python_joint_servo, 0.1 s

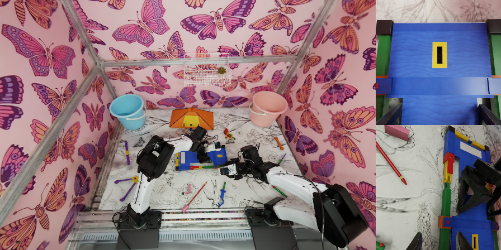R joints 24 68 26 -10 -32 -72, 212 -109 86, 25 70 -67, 89 11 45, 34. L joints -40 123 80 -21 28 45, 325 -58 26, 1 -60 -80, -100 -1 -1, 76. Camera -118 65 872, 63 0 -78, -2 -100 -2
right.servo_j([0.425, 1.188, 0.446, -0.175, -0.564, -1.257])
right.gripper.move(0.034)
left.servo_j([-0.692, 2.152, 1.395, -0.369, 0.484, 0.779])
left.gripper.move(0.076)

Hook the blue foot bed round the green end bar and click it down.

left.servo_j([-0.688, 2.150, 1.390, -0.368, 0.494, 0.785])
left.gripper.move(0.061)
